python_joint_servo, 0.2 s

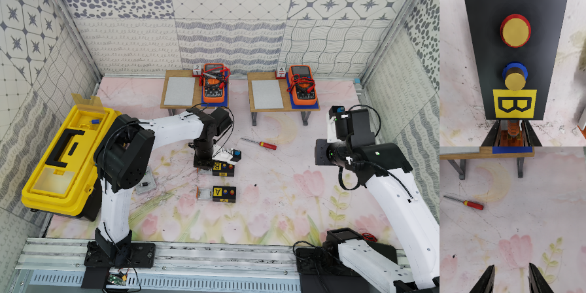R joints 12 55 55 -54 7 9, 258 -273 213, 58 0 -81, 0 -100 1, 36. L joints -39 118 83 -54 -2 53, 299 71 33, 1 1 -100, -100 3 -1, 23. Camera -143 -3 863, 53 3 -85, 3 -100 -2
right.servo_j([0.203, 0.960, 0.957, -0.940, 0.118, 0.152])
right.gripper.move(0.036)
left.servo_j([-0.682, 2.055, 1.450, -0.948, -0.041, 0.926])
left.gripper.move(0.023)

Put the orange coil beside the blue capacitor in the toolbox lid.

left.servo_j([-0.675, 2.057, 1.429, -0.932, -0.040, 0.924])
left.gripper.move(0.024)
